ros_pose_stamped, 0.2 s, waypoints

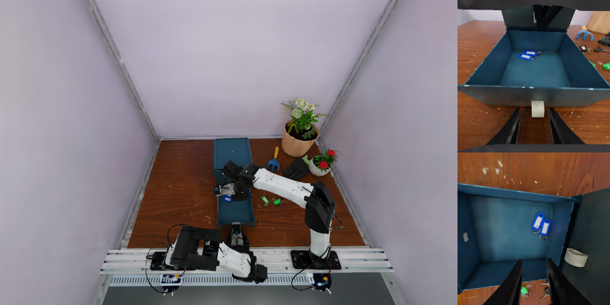R 258 37 111, 16 19 -97, 98 12 18, 31. L 111 36 32, 90 4 -44, 6 -100 2, 44. Camera -115 65 867, 65 0 -76, 0 -100 -1
right_pose: {position: {x: 0.2580, y: 0.0371, z: 0.1106}, orientation: {x: -0.653, y: -0.747, z: -0.124, w: 0.004}}
right_gripper: {position: 0.0311}
left_pose: {position: {x: 0.1111, y: 0.0357, z: 0.0315}, orientation: {x: -0.847, y: -0.030, z: -0.530, w: 0.004}}
left_gripper: {position: 0.0436}

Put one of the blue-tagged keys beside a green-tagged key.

right_pose: {position: {x: 0.2531, y: 0.0346, z: 0.1046}, orientation: {x: -0.651, y: -0.751, z: -0.109, w: 0.008}}
right_gripper: {position: 0.0304}
left_pose: {position: {x: 0.1122, y: 0.0418, z: 0.0340}, orientation: {x: -0.844, y: -0.023, z: -0.535, w: 0.015}}
left_gripper: {position: 0.0439}
